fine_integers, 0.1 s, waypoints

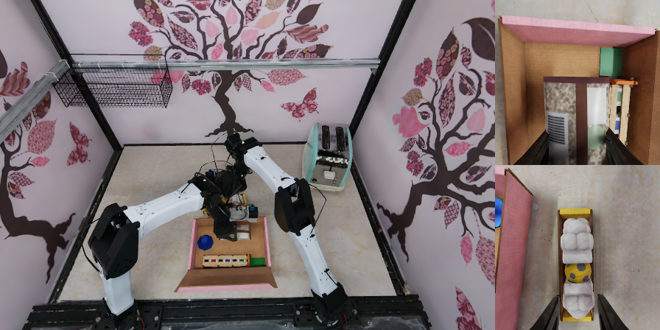R 405 0 97, -6 37 -93, 99 17 1, 38. L 232 -21 100, -13 -35 -93, -99 -2 14, 50. Camera -143 -54 879, 65 -2 -76, -3 -100 0
40544,-37,9707,-18191,-21624,-3632,3757,23188,-2070,9982,20127,-19229,2165,4981

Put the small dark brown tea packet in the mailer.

40299,-458,10437,-18184,-21616,-3467,3846,22519,-2944,8845,19855,-19027,2175,3834
